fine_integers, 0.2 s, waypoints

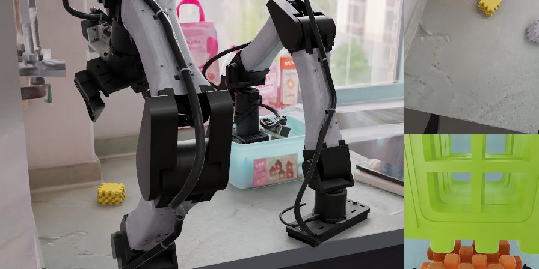R 316 -336 18, 0 -6 -100, -95 31 -2, 65. L 133 172 304, 56 -25 -79, -15 -97 20, 92. Camera -646 738 558, 69 -66 -30, -69 -72 0
31627,-33644,1782,18245,-25126,765,6480,13334,17235,30419,27591,-1234,8835,9180

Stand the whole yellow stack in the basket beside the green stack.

31622,-33565,1992,18229,-25162,792,6942,13313,17212,30391,27603,-1235,8818,9180
